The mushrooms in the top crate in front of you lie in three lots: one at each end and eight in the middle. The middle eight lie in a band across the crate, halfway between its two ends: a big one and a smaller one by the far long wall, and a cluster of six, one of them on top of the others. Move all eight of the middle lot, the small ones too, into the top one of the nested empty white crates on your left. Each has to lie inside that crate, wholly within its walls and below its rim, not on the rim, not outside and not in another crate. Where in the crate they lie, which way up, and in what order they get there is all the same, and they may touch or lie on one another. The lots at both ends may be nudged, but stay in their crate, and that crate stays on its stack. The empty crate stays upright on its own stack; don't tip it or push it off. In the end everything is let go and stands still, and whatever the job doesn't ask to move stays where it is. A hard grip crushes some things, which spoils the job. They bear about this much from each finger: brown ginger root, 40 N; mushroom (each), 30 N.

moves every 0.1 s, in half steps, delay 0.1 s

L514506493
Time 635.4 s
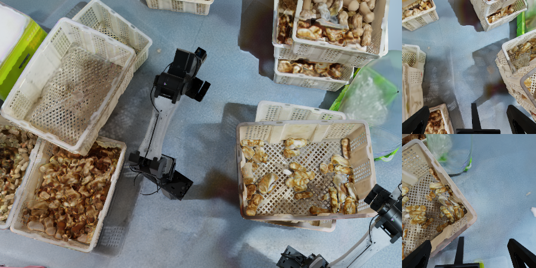C574 R642885307531589534578497438095 L493885408524589538585499447095

L528512484
L551520471500502500500
L562520464500502500500
L567516459502502499500
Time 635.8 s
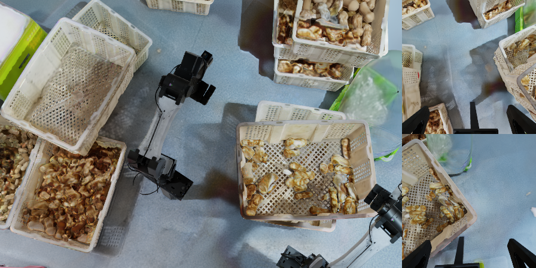C574 R642885307531589534578497438095 L500889404524591534582500443095

L566514462502502499500
L564516463502504499500
L564516463500506500500
L565518465498510501500
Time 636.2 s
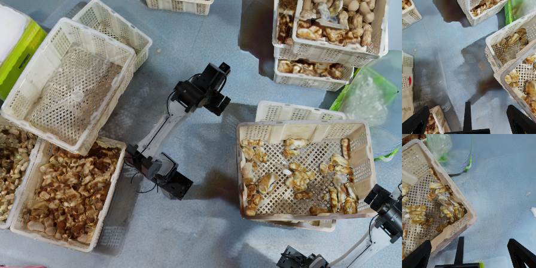C574 R642885307531589534578497438095 L513892396527591532577499437095

L568520465497512504500
L570526465495516504495
L573526463495518504495
L572522461495518504495
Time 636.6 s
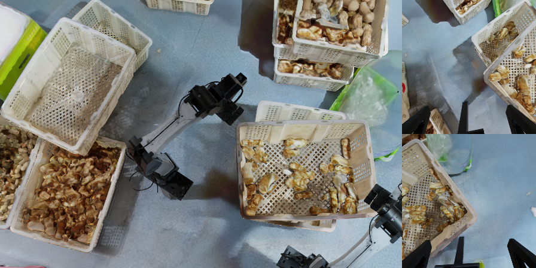C574 R642885307531589534578497438095 L524896389528592526569499428091

L572520461498518505495
L575518462498520505495
L575512462499520503495
L578510463498520501495
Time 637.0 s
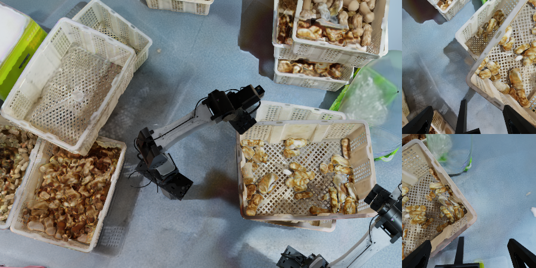C574 R642885307531589534578497438095 L534901382527594520561500420085

L577512461498522501495
L576514459499522503495
L577516457497524504495
L576518455497524504495
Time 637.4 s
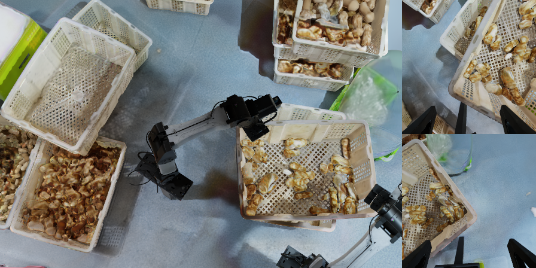C574 R642885307531589534578497438095 L548905375526595515549500413077

L576522455497526504495
L573526454497526504495
L574528451497528504495
L574532451495530504495
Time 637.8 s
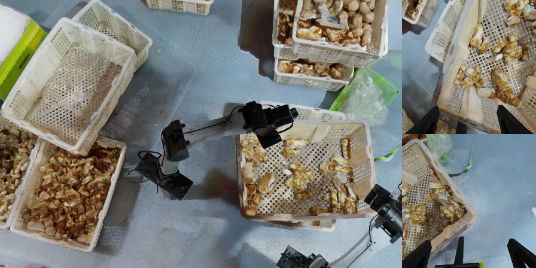C574 R642885307531589534578497438095 L558909369524596512540501408070

L572534452495530504495
L570538451496530506495
L567542450496530506495
L567546450496532506495
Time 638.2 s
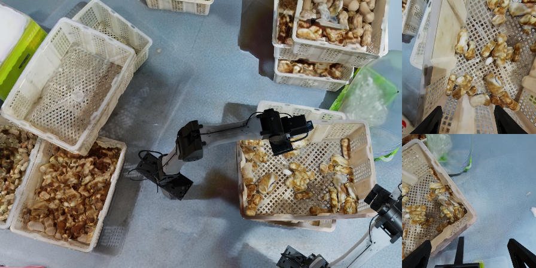C574 R642885307531589534578497438095 L570917362522597507525501403062

L564548452496532506495
L560554454496530506495
L556558455496528506495
L553564457496526506495
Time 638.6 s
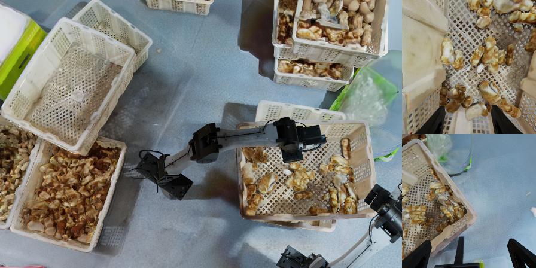C574 R642885307531589534578497438095 L580926356519598503512501401055

L549568459497524504495
L543572464497520504495
L535570468496516502495
L528556475496512502495
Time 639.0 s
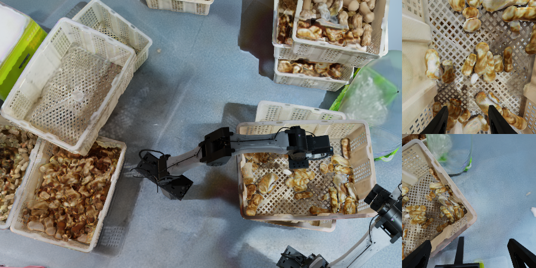C574 R642885307531589534578497438095 L586937351516599502503501400048

L519550480497508499495
L512548483496508502495
L507550483497506504495
L507544483497506504500
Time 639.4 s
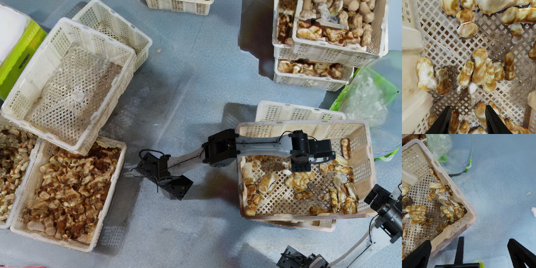C574 R642885307531589534578497438095 L589942350518598501502501400042

L503544483497506504500
L499540483496506506500
L497538484496506506500
L498536486496504506500
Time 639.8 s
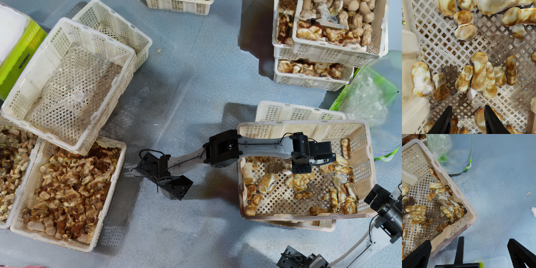C574 R642885307531589534578497438095 L590945350519598501501501400040

L495538485496504506500
L493540486496504506500
L491536486496504506500
L493530486496504506500
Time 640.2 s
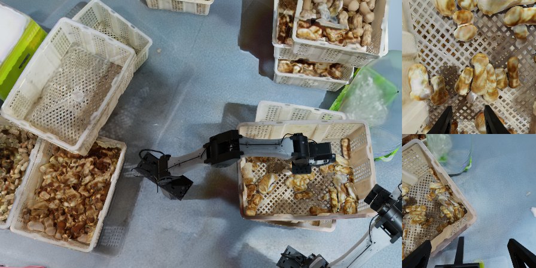C574 R642885307531589534578497438095 L590948350519598501501501400040

L496522487496504506500
L496520487496504506500
L493520486496504506500
L493518486496504506500
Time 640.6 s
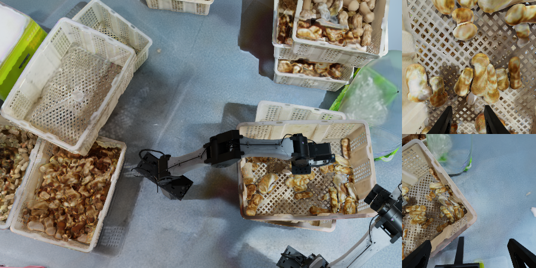C574 R642885307531589534578497438095 L591949350518598501501501400040

L494514487498504505500
L494512492
L496506495
L496500500
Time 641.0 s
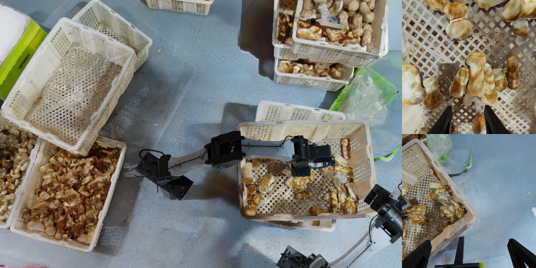C574 R642885307531589534578497438095 L590951348517599500499500400040

hold
hold
hold
hold
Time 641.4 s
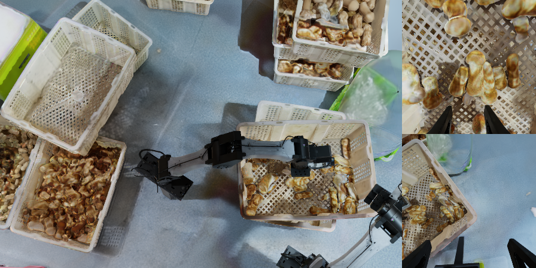C574 R642885307531589534578497438095 L590951348516599500499500400040

hold
L504502498
L506506495
L508508494
L511512490
L515512489
L515506490
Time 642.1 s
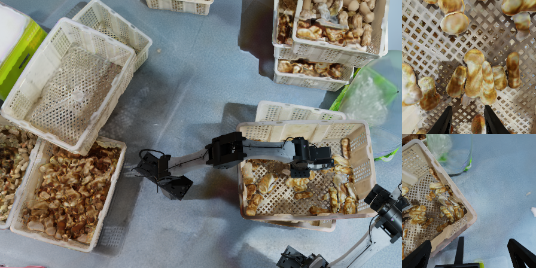C574 R642885307531589534578497438095 L589953347514599500498500400040

L518504491
L521504492499500494500
L522504494499498494500
L520508495499498494500
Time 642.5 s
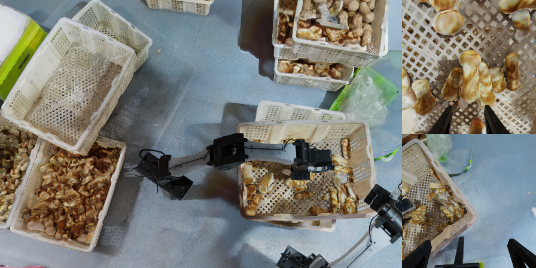C574 R642885307531589534578497438095 L590955345514599499497500400040

L520510495499498494500
L518508496499498494500
L518512496
L516514497
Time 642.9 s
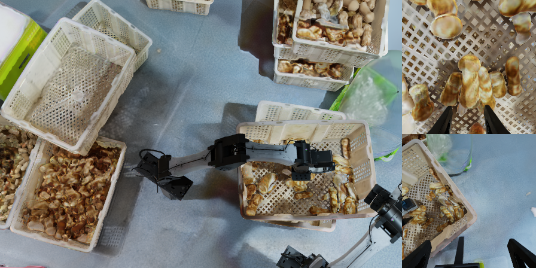C574 R642885307531589534578497438095 L591956345514599499497500400040

L513514496
L513516496
L513516496
L512516497
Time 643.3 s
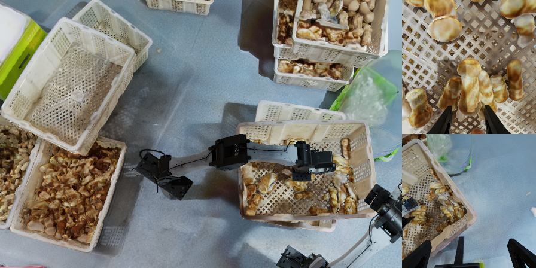C574 R642885307531589534578497438095 L592959345515599499497500400040

L510520497
L508522498
L507520497
L505522497
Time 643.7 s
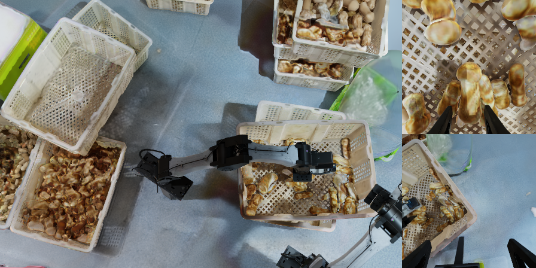C574 R642885307531589534578497438095 L593960345516599499497500400040

L505524497
L504524498
L503520496
L501514497
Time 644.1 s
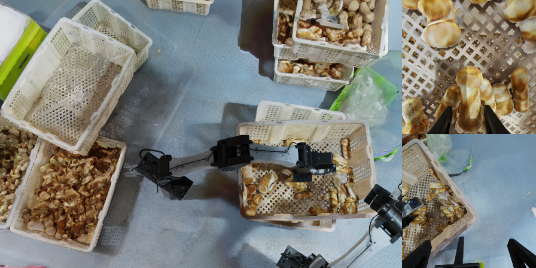C574 R642885307531589534578497438095 L594962345516599499497500400040

L501510497500498500495
L501510497500498500495
L499510498500498500495
L499510498
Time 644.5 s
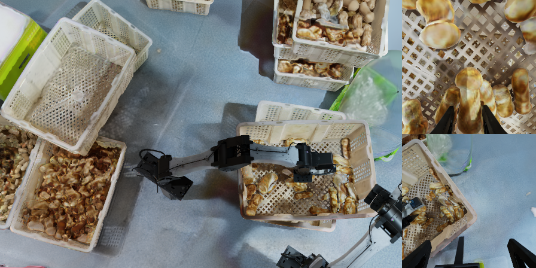C574 R642885307531589534578497438095 L594963345516599499497500400034

L500508500
hold
hold
hold
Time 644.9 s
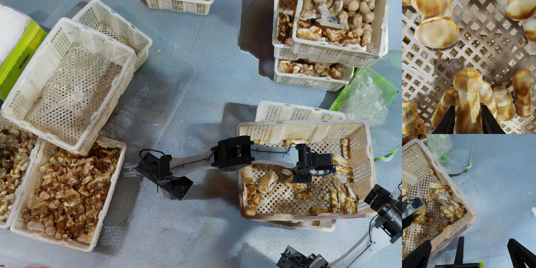C574 R642885307531589534578497438095 L594964345516599499497500400033

L500498500500500500495
L500498500500500500495
L500498500500500500495
hold
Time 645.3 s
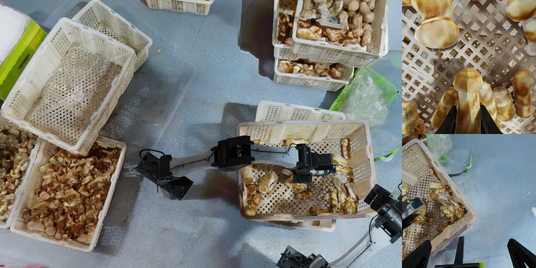C574 R642885307531589534578497438095 L594964345516599499498500400028

hold
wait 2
L500498500500500500495
L501498502500500500495
L500498500500500500495
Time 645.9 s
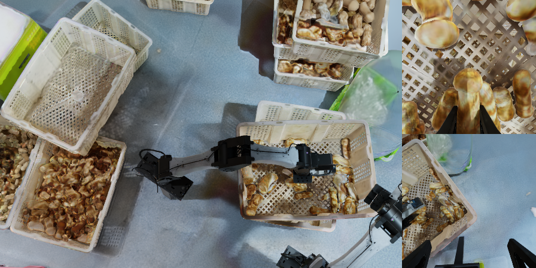C574 R642885307531589534578497438095 L594964344516599499498500400026

L500498500500500500508
hold
hold
hold
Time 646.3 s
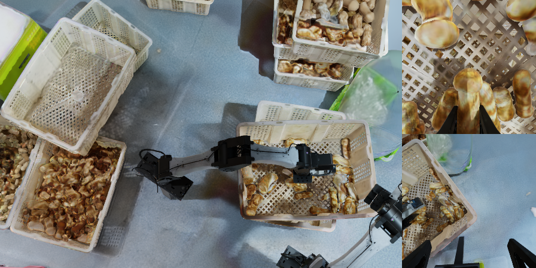C574 R642885307531589534578497438095 L594964344516599499498500400026

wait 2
L503484501
L507470501
L509442505
L508422507
L492414515500496500500
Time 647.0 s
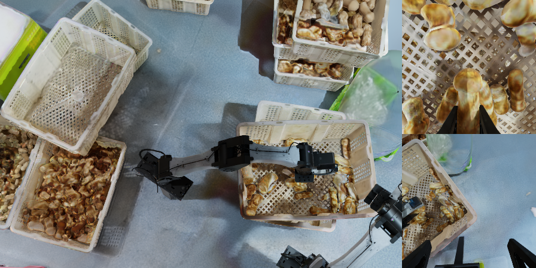C574 R642885307531589534578497438095 L596958344517599499498500400026

L476412520
L462408527501492502500
L457390536501486497500
L455372541500482491500
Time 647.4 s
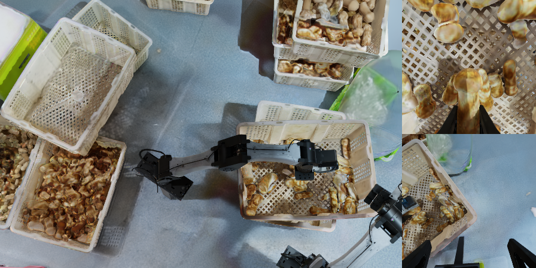C574 R642885307531589534578497438095 L591952346511599499500499400026

L452370543501478488500
L441388544503476492500
L435408544503472496500
L428422545502470499500
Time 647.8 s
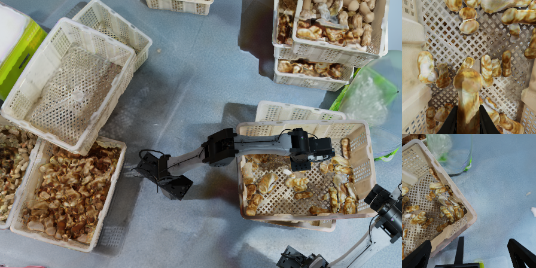C574 R642885307531589534578497438095 L584936351515599500510498401026

L425426547503468496500
L422426550505468496500
L420426551504468494500
L422430550505468493500
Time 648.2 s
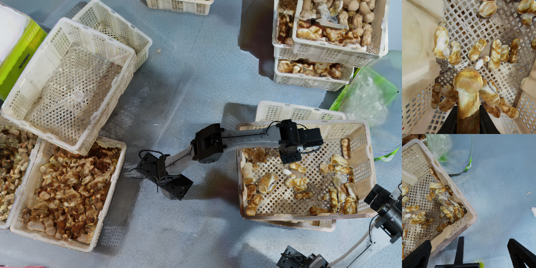C574 R642885307531589534578497438095 L574929357513599501523498403026

L419438552504468494500
L418446550505468496500
L415450549505468496500
L412454548506470495500
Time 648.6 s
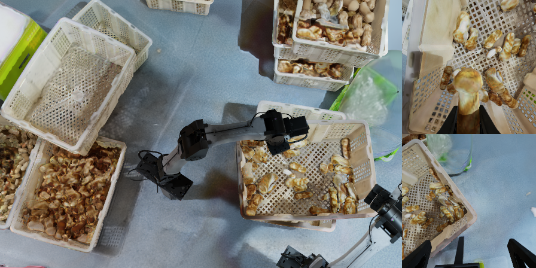C574 R642885307531589534578497438095 L563922364513599503538498407026

L412456548506470495500
L412460548506470495500
L412464548506470495500
L410470548505470496500
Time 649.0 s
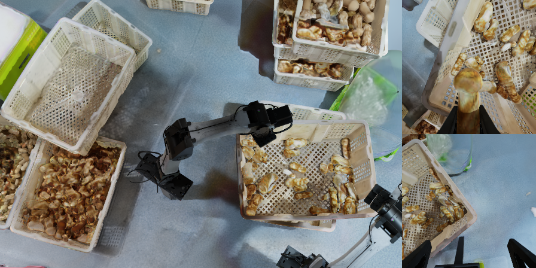C574 R642885307531589534578497438095 L548917371513599506553498415026

L409472546505470497500
L409476546505470497500
L408480544505470497500
L407484542505472497500
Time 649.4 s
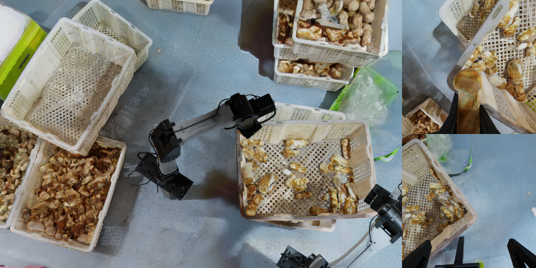C574 R642885307531589534578497438095 L535915378512599508566498425026

L406486540505472497500
L408488539508472498500
L408490539506474499500
L410494539506474499500
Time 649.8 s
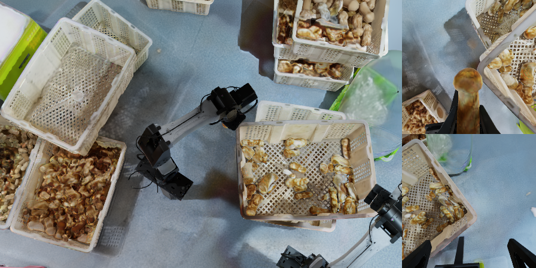C574 R642885307531589534578497438095 L523915384510599510576498435026

L407496538506474499500
L408498535506478499500
L410498534506480499500
L412500533506480499500
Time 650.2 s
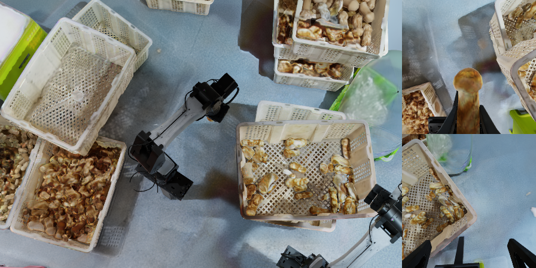C574 R642885307531589534578497438095 L507915392508599512587499451026

L413502531504480500500
L414504530506482499500
L417502531506482499500
L419502530505482497500
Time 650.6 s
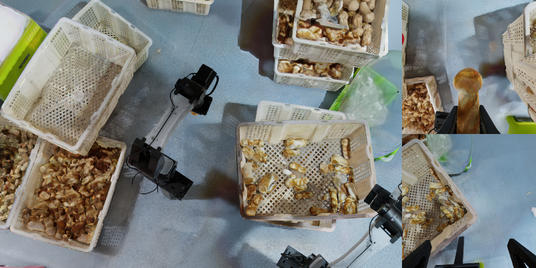C574 R642885307531589534578497438095 L492917398504599513594500466026

L422502533507482497500
L422504533507484497500
L425504534507484497500
L426504535508484498500
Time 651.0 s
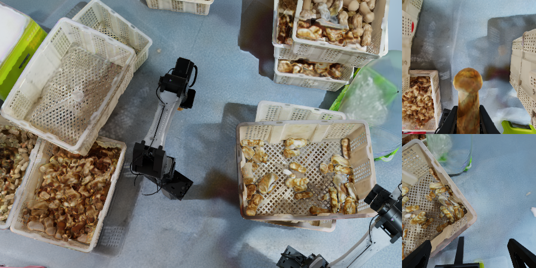C574 R642885307531589534578497438095 L478918403502599513598500481026

L424506536508484498500
L425510538506484499500
L423512539504484498500
L424510541506484499500
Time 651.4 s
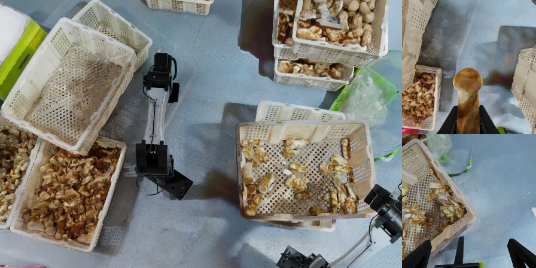C574 R642885307531589534578497438095 L466919408501599514600500493026

L424506545508482498500
L424500550511482499500
L423498552512482501500
L422498550512482501500
